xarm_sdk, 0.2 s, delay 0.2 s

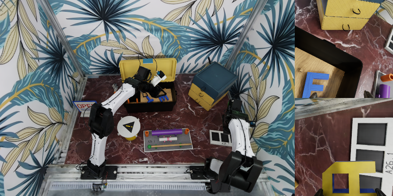R 220 -433 127, 19 -36 -91, -97 7 -23, 55. L 418 -62 204, 13 -79 -59, -86 -39 33, 48. Camera -146 11 974, 56 2 -83, 0 -100 -2
right.set_servo_cartesian([219.6, -433.2, 126.9, -165.7, -19.5, -99.1])
right.set_gripper_position(498)
left.set_servo_cartesian([417.7, -61.8, 203.7, 150.9, -47.3, -43.2])
left.set_gripper_position(432)

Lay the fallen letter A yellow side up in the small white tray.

right.set_servo_cartesian([196.5, -489.6, 59.4, -169.7, -37.1, -104.6])
right.set_gripper_position(431)
left.set_servo_cartesian([435.8, -40.8, 152.6, 177.3, -29.8, -64.5])
left.set_gripper_position(424)
